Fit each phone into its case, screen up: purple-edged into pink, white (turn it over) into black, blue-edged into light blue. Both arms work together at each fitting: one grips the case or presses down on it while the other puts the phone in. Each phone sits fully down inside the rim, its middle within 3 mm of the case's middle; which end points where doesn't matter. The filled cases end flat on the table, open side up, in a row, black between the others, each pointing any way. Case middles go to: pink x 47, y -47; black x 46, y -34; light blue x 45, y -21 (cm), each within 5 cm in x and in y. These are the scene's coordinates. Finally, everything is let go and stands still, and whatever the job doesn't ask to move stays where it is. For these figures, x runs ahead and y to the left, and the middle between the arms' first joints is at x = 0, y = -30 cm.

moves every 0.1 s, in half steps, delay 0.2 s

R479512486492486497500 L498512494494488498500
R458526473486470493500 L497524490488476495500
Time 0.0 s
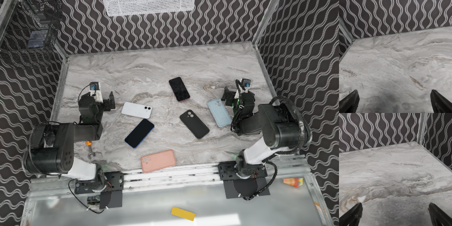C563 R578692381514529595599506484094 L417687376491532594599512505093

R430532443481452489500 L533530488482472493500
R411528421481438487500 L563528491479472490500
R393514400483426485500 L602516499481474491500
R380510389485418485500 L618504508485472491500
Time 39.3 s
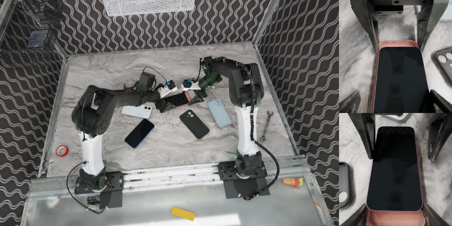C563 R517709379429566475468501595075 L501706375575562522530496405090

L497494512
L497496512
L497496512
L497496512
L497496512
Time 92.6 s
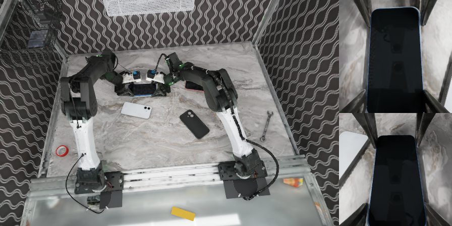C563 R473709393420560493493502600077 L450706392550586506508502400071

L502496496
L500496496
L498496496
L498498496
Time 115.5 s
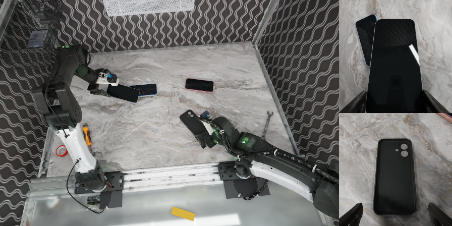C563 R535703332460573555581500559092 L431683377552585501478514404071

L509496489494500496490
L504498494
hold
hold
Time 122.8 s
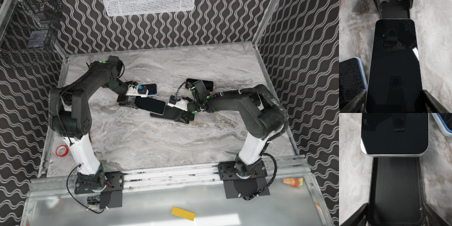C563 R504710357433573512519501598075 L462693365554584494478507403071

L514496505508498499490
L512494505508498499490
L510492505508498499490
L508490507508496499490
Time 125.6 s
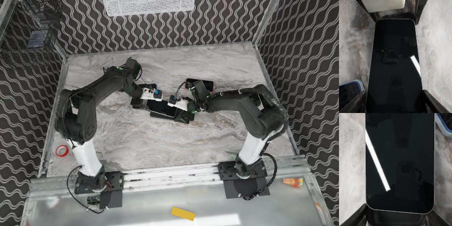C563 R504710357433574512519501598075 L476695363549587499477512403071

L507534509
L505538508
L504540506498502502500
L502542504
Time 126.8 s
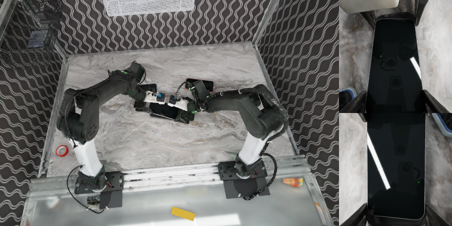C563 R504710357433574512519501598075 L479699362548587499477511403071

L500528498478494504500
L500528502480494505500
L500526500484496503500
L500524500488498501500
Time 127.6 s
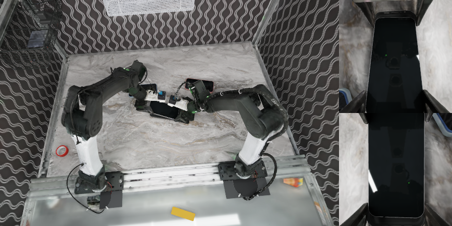C563 R504710357434574512519501598075 L479701362546588493480502402071

L500520500494500502500
L500514500
L502506498
hold
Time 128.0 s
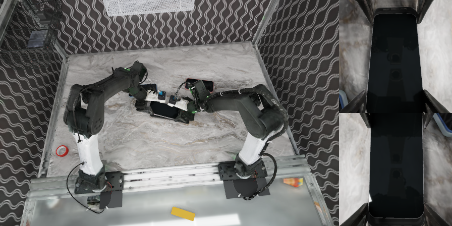C563 R504710357434574512519501598075 L478703363546588490481499402071

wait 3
L504500500500500498490
L506498500500500496490
L506500500498500494490
L508500501499500492490
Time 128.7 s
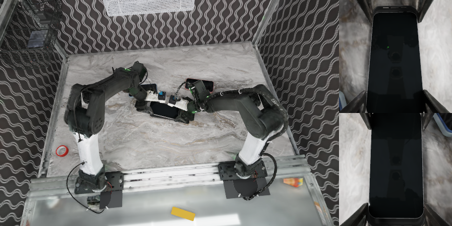C563 R504710357434574512519501598075 L478703362546588490481499402071

L508500501499500490490
L506502500499500490490
L506502500499500488490
L506504498499500488490
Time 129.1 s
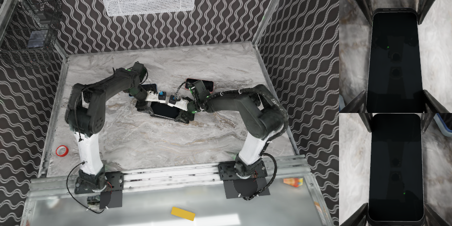C563 R504710357434574512519501598075 L479704362547588489481498402071

L504504498499500488490
L502504498499500488490
L502506498499500490490
L500506496499500490490
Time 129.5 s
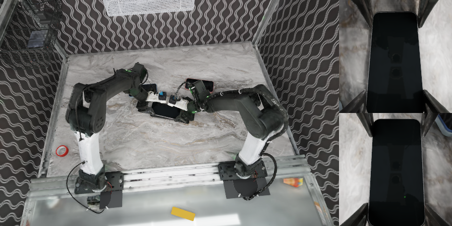C563 R504710357434574512519501598075 L480705362550586489481498402071

L502506496499500492490
L500506498499500492490
L500506498498500494490
L500504498
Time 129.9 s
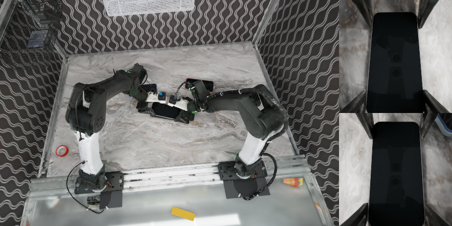C563 R504710357434574512519501598075 L481706362552584488481498402071

hold
hold
hold
hold
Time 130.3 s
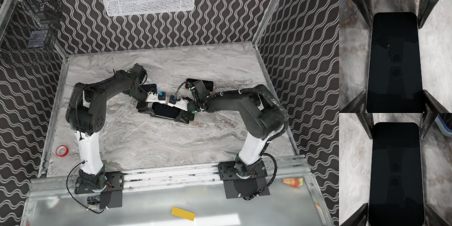C563 R504710357434574512519501598075 L481706362553584488481498402071

hold
hold
hold
hold
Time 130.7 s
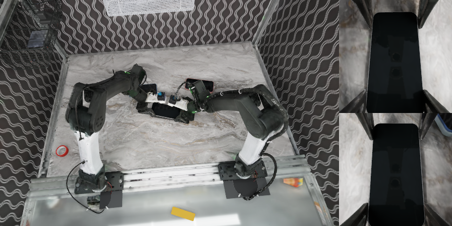C563 R504710357434574512519501598075 L481706362554583488481498402071

L502500500500500498490
L504502500500500496490
L504504500
L504504500500502494490
L502506500
L502508500
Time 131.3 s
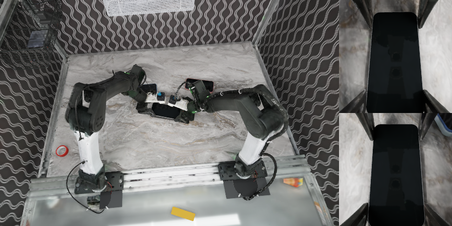C563 R504710357434574512519501598075 L481707362555582488481498402071

L502506498500500498514
L502504498500500498513
L500502500500500500511
L496502500
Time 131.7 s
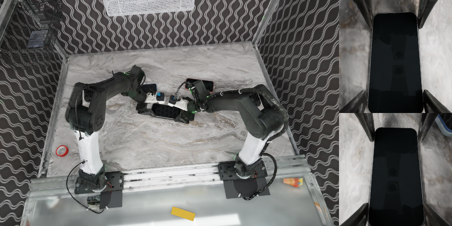C563 R504710357434574512519501598075 L481707362558581488481499402078

L494504500
L492504499500500506500
L492504499
L494504500
L494504500
L494504502
L496502502
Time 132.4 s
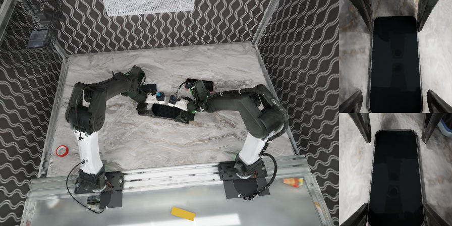C563 R504710357434574512519501598075 L481707362559580488481499402084

hold
L500498504
L502496504
L502496504
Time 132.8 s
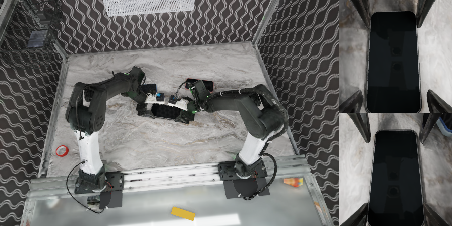C563 R504710357434574512519501598075 L481708361557581487481498402084

L502496504
L502498502
hold
hold
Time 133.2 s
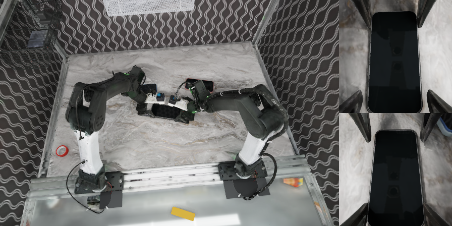C563 R504710357434574512519501598075 L481708362557581487481498402084

hold
L500498500500500500509
L500498500500500500509
L500498500500500500505
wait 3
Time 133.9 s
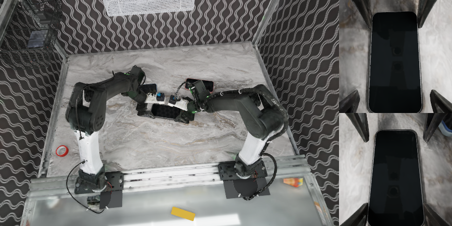C563 R504710357434574512519501598075 L481708362557581487481498402092

R496488502504500506490 L500494500
R492474505507500511490 L500490500502502498500
R493454512511502517490 L494480500506504496500
R491432515515506521490 L488470501508504497500
R491406535518518523490 L470460506510504495500
R492382560522532526490 L455448513512502495500
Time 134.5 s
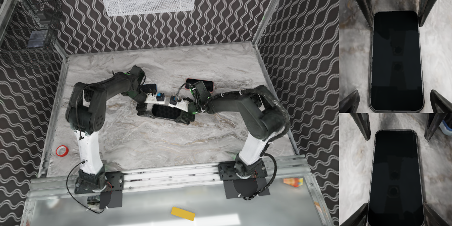C563 R505710356433574513520501598075 L481707362557581487480499402092

R489368595526552524490 L440446522513498493500
R494370616525568518490 L436448525513496493500
R492390634519582513490 L451458518511498493500
R489400648517590511490 L467464514509500493500
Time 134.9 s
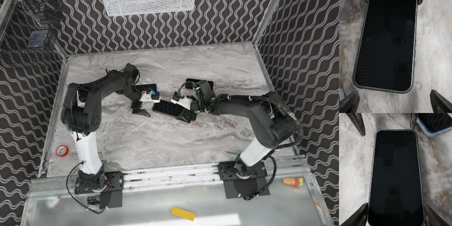C563 R507703358435572523536503593075 L474704364557581490479502402092

R476414645519584513490 L486468505506500494500
R470438636519576513490 L496468504506500494500
R470466612519558513490 L500470502504500494500
R471476594521542514490 L500470502505500492500
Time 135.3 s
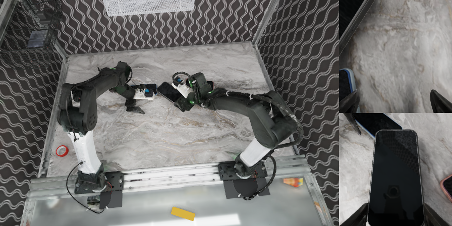C563 R508698373451575544568502573075 L469703366557582492480505402092

R470474578525526516490 L500472504507498492500
R465464572531516518490 L500472502505498492500
R461454569535510521490 L500476502504498494500
R465458562533508518490 L500488498
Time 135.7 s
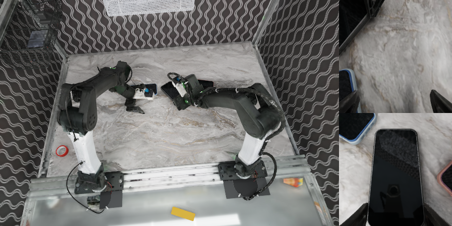C563 R509707377464580548581502559075 L469701366558581493480506402092

R468462556531506516490
R470464550529504516490 L498504496
R472468548527504514490 L498506496
R473472546525504514490 L498506496
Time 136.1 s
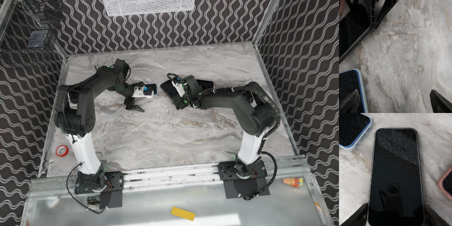C563 R508709379463578551582502557075 L469698367560580495480508402092

R475476542523504512490 L498506496
R477482540521502512490 L498506496
R479488535517502509490 L498504498
R480494531517502509490
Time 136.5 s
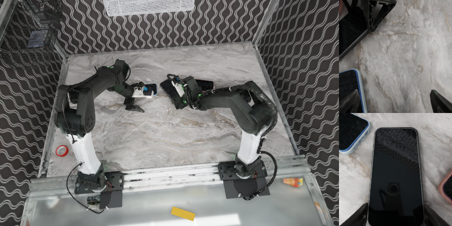C563 R508710381463576554583501556075 L469698367560580494480508402092

R482496531517502509490
R482498531515502509490
R482498531513502509490
R482498531513502509490
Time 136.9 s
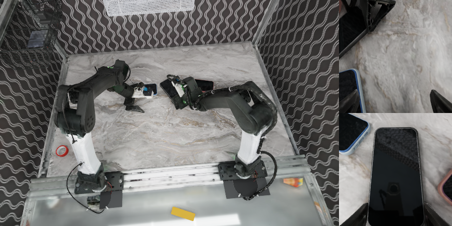C563 R508710381463575555583500556075 L468699366560580494480507402092

R482498531513502509490
R482498531513502509490
R480498531513500509490
R480498531513500509490
R480498531513500509490
R480498529513500509490
R480498529513500509490
R480498529513500509490
R480498529513500509490
R480498531513500509490
R480498529513500509490
R480498529513500509519
R480498529513500509519
R480498529513500509517
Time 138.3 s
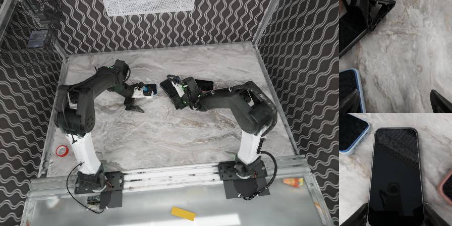C563 R508710381463575555583500556075 L468699366560580494481507402092

R487498519508502505500
R489498515506502504500
R493498514
R495492510
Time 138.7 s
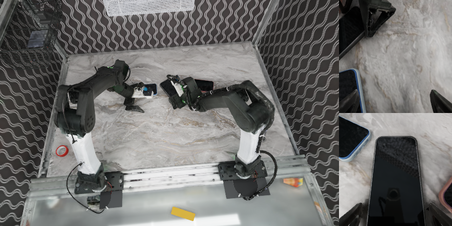C563 R506710384461571558583500556092 L468699366560580494481507402092

R495484508504500502500
R498470504
R500456500
R511436485
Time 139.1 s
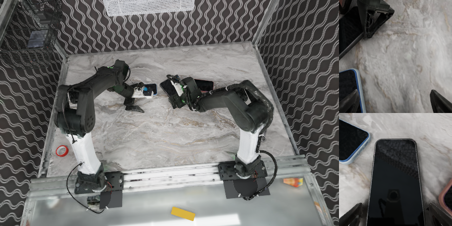C563 R506710384460570559583500556092 L468699366560580494481507402092

R522414470
R527398462506500504500
R525390462508500505500
R518406471510500507500
